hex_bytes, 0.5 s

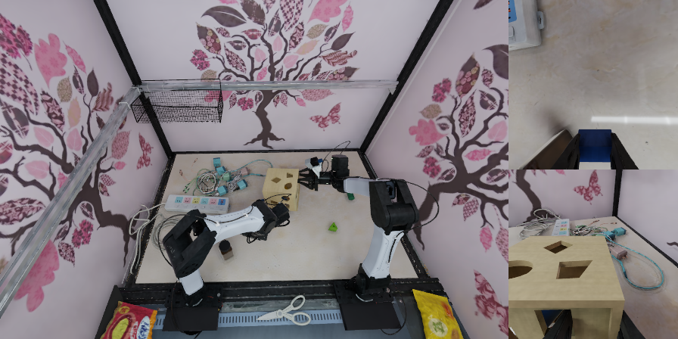R 190 727 574, -95 21 22, 23 2 97, 40. L -26 797 354, -27 91 32, 94 33 -13, 28. Camera 884, -1 76 65, 100 1 0

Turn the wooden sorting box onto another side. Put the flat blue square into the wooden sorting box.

96D76A7F18FE3C36F5FFF92350C8C89A598D45FFFF
